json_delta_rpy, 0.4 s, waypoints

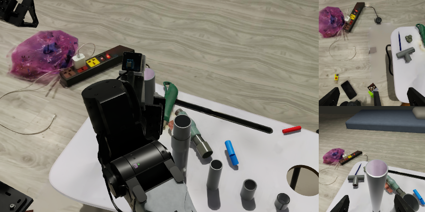R 206 -74 291, 87 35 -35, 36 -93 -4, 62. L 276 273 308, 50 -1 -87, 0 -100 2, 95. Camera -207 -337 817, 59 31 -75, 47 -88 0

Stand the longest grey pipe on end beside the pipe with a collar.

{"right": {"position": {"x": -44.4, "y": -39.9, "z": 29.8}, "rotation": {"roll": -5.0, "pitch": 8.2, "yaw": -1.0}, "grip": 1.00}, "left": {"position": {"x": 0.0, "y": 0.0, "z": -0.1}}}
